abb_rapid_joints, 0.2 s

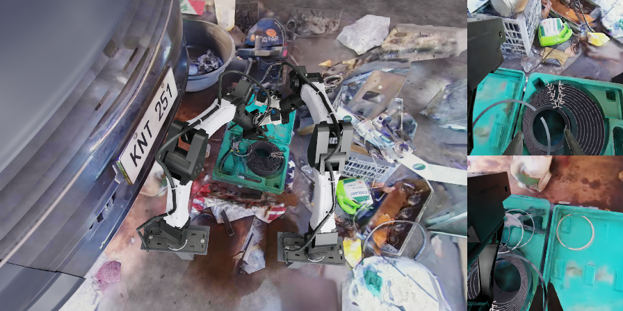R joints 9 131 121 -74 -39 -78, 444 -49 455, -2 64 -77, 100 1 -2, 3. L joints -24 114 92 -46 39 59, 374 -50 454, 1 -69 -72, -100 0 -1, 34. Camera -186 33 1276, 49 3 -87, 8 -100 1
T_ROB_R: MoveAbsJ [9.5,131.0,120.8,-73.7,-38.7,-78.2], vmax, fine, tool0;
T_ROB_R: g_MoveTo 2.7;
T_ROB_L: MoveAbsJ [-24.1,114.4,91.5,-45.6,39.3,58.5], vmax, fine, tool0;
T_ROB_L: g_MoveTo 34.2;

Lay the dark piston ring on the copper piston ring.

T_ROB_R: g_MoveTo 0.0;
T_ROB_L: MoveAbsJ [-24.1,114.6,90.6,-45.2,39.5,58.4], vmax, fine, tool0;
T_ROB_L: g_MoveTo 33.6;
